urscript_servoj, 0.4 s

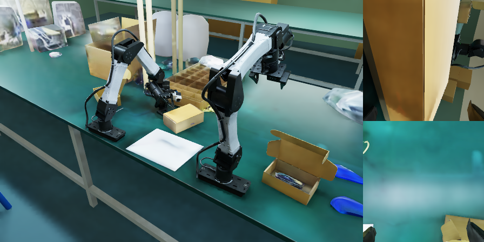R joints -12 77 99 -85 -5 -11, 272 -353 323, 47 -1 -88, 0 -100 1, 92. L joints -11 119 65 -57 63 22, 251 106 58, -33 -83 -44, -16 -41 90, 92. Camera -732 -579 785, 71 44 -55, 53 -85 0
servoj([-0.2122, 1.3436, 1.7281, -1.4807, -0.0822, -0.1895]) # right
rq_move(0) # right
servoj([-0.1994, 2.0685, 1.1328, -0.9886, 1.0948, 0.3899]) # left
rq_move(0) # left

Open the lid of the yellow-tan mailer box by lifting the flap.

servoj([-0.2375, 2.0319, 1.0917, -0.9087, 1.1048, 0.2804]) # left
